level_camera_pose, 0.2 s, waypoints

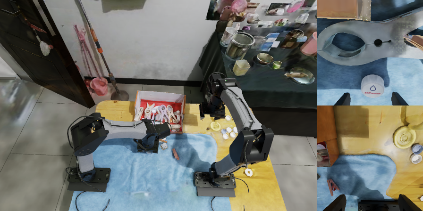R 269 743 426, 0 100 -1, 100 0 -4, 69. L -30 892 308, -1 100 -2, 100 1 -8, 54. Camera 923, 2 83 55, 100 -3 0
R567686357500600499600500496069 L492723327499600498600501492054

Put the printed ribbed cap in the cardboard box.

R567686357500600499600500496070 L493726328498600498600501492055
